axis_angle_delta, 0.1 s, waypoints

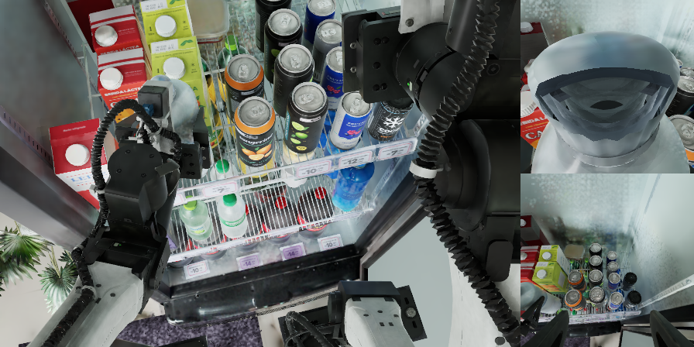R 239 -199 847, 84 -9 -54, -8 -100 5, 74. L 332 29 596, 91 -30 -28, -31 -95 0, 74. Camera -17 -15 1210, 35 -8 -93, -23 -97 0

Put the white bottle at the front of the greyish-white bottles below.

right position: 0.0 0.1 0.0; rotation: -0.66 -0.75 0.07 0.8; gripper: 7.5
left position: -0.1 0.1 1.8; rotation: -0.06 0.71 0.70 0.7; gripper: 3.4
